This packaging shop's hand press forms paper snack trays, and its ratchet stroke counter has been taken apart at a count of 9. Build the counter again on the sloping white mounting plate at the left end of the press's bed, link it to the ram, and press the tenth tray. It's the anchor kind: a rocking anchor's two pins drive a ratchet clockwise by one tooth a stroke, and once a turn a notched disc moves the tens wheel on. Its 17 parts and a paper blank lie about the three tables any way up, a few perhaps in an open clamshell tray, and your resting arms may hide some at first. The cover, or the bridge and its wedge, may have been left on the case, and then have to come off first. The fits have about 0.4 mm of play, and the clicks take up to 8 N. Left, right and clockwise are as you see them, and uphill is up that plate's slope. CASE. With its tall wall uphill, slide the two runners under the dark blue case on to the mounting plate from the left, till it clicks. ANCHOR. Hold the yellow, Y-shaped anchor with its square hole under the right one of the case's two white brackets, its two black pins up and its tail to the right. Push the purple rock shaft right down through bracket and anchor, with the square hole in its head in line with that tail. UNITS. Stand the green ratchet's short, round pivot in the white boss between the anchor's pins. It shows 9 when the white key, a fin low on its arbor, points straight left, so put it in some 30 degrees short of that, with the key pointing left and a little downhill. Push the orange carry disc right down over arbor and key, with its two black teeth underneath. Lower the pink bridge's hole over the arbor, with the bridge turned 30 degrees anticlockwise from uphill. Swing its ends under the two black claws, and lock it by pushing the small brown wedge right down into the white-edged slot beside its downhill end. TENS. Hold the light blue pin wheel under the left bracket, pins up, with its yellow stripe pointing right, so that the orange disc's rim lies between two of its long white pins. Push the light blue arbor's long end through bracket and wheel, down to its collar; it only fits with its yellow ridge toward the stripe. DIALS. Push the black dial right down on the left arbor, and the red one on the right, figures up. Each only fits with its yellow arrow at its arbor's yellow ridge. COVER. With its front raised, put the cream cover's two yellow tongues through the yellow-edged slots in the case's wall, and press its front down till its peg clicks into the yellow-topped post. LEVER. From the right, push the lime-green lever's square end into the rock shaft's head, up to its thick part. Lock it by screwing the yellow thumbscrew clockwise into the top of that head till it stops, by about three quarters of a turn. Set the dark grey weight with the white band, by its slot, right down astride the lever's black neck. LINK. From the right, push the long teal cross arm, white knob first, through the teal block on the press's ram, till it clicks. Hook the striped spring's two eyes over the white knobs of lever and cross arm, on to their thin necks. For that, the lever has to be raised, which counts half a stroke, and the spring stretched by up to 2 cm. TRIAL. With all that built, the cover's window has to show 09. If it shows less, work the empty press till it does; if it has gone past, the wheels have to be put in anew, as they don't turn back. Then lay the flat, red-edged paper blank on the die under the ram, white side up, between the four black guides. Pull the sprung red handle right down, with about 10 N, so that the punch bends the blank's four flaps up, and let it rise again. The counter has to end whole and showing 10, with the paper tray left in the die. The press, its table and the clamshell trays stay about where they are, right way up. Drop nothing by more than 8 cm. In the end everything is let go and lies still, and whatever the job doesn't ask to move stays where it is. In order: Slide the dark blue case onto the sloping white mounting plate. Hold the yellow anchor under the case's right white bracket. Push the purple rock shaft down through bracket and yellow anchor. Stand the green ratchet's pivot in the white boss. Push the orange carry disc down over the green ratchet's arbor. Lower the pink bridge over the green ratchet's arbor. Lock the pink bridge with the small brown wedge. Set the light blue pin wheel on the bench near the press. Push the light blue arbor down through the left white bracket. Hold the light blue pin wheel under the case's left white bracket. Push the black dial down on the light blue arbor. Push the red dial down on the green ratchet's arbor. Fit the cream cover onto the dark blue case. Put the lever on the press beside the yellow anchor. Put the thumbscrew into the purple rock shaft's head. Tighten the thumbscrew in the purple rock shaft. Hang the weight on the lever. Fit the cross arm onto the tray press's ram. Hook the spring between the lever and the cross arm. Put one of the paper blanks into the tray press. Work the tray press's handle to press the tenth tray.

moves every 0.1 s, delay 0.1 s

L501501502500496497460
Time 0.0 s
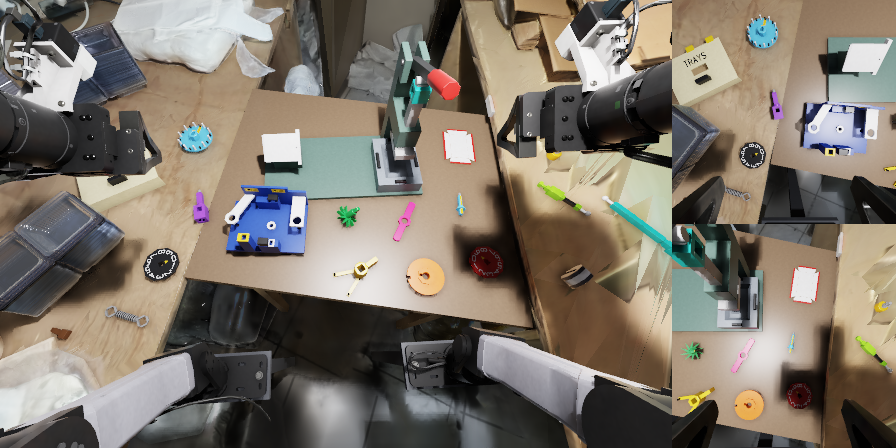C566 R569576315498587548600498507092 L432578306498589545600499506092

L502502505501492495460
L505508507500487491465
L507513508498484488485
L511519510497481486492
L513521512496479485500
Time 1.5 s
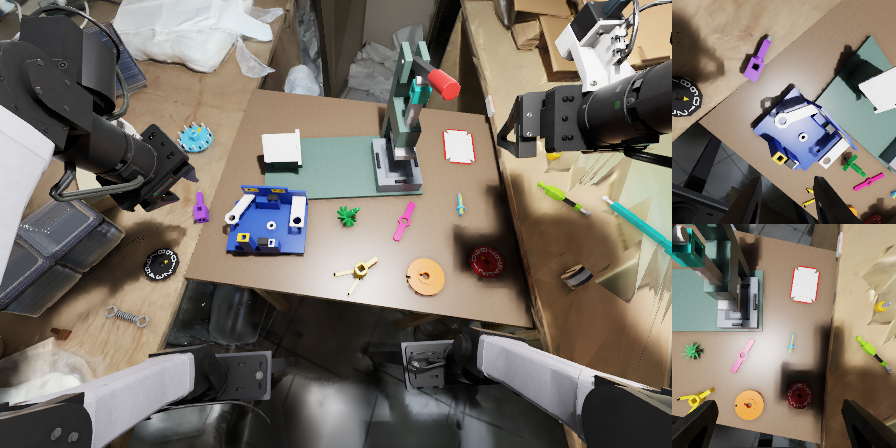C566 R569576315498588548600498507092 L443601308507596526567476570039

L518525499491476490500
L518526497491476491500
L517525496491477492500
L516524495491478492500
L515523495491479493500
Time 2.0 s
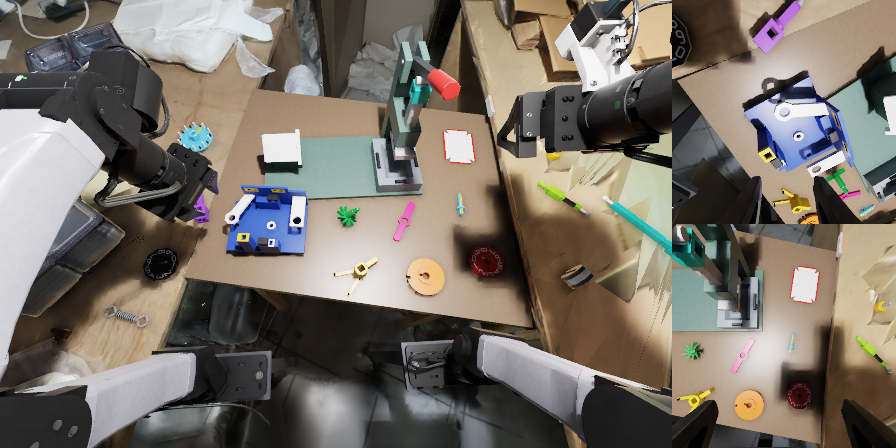C566 R569576315498588548600498507092 L448610307510598518543480588039

L514522493491480494500
L514520493491482495500
L513519492491483495500
L512518491491485496500
L511518490492486497500
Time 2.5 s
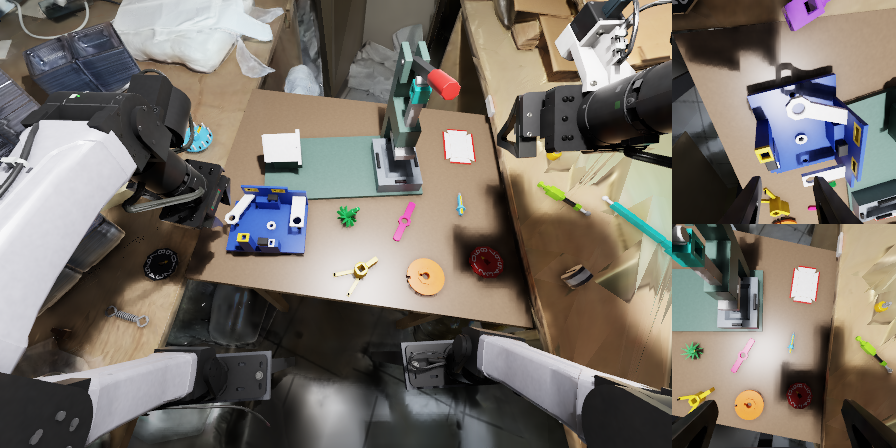C566 R569576315498588548600498507092 L452618305511599511521487597039

L510516490492488497500
L509514491493489498500
L507510493494492498500
L507510492494493498500
L507510491494494498500
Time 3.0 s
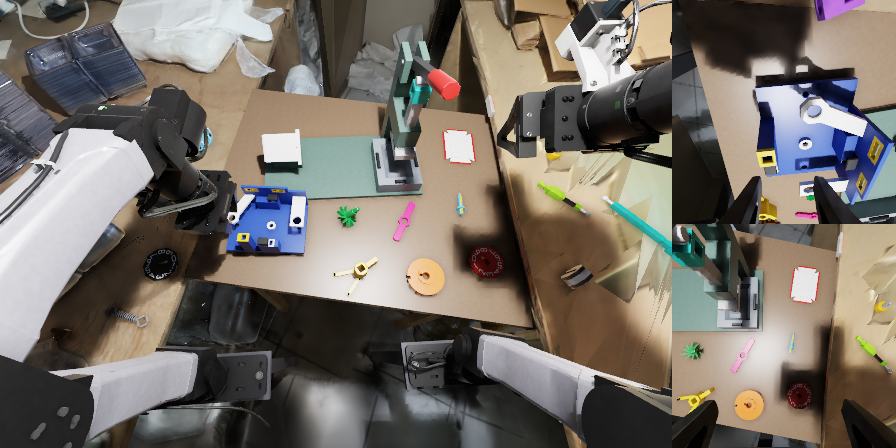C566 R569576315498588548600498507092 L454622303512599507508492599039

L506509491494496498500
L506509491494497499500
L506508491495497499500
L505508489494499499500
L504507488494500500500
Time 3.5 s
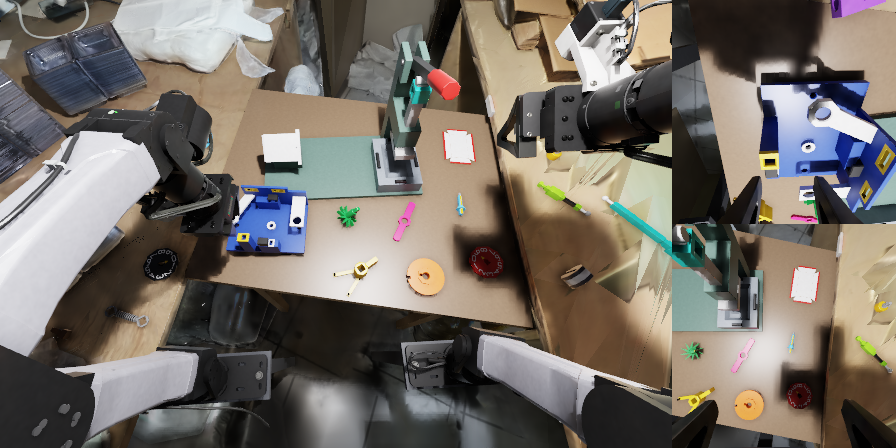C566 R569576315498588548600498507092 L455624302512599505503494600039

L503505490495500500500
L503505490495500499500
L503504491495500499500
L503504491495500499500
L503504491495500499500
L503504491495500500500
L503503491496500500500
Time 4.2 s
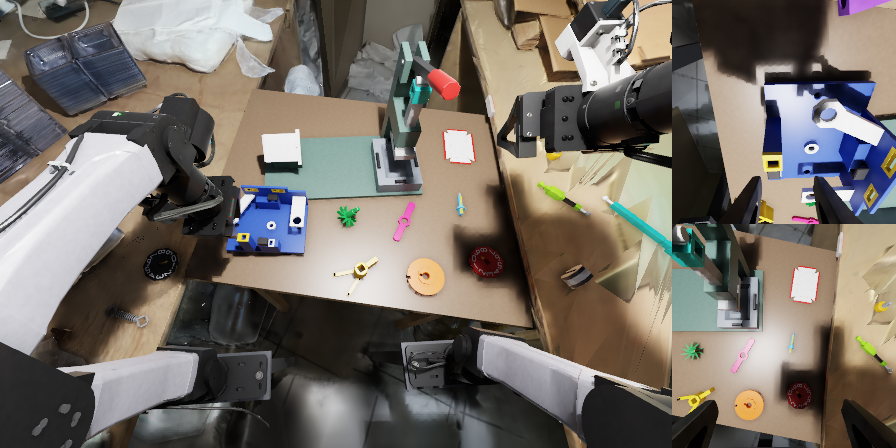C566 R569576315498588548600498507092 L455625302512599504503496600039

L502502492496501500500
L501501493497500500500
L500500494
L500500495
L500500496
